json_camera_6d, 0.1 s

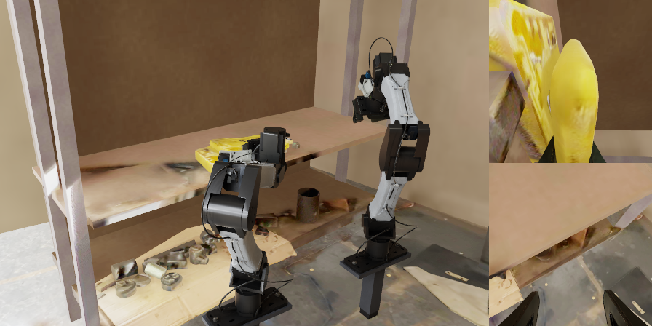R 380 -139 1363, -10 41 91, 99 -6 13, 59. L 1 -38 1261, -43 -27 86, 4 -96 -28, 21. Camera 932, 0 -93 -37
{"right": {"position": [0.380, -0.139, 1.363], "rotation": [-0.106, -0.912, 0.397, 0.989, -0.056, 0.134], "gripper": 0.059}, "left": {"position": [0.001, -0.038, 1.261], "rotation": [-0.903, 0.091, -0.421, 0.036, -0.958, -0.284], "gripper": 0.021}}

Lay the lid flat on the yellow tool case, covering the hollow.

{"right": {"position": [0.380, -0.139, 1.363], "rotation": [-0.105, -0.912, 0.397, 0.990, -0.056, 0.133], "gripper": 0.060}, "left": {"position": [0.030, -0.067, 1.269], "rotation": [-0.842, 0.185, -0.508, 0.011, -0.934, -0.358], "gripper": 0.000}}
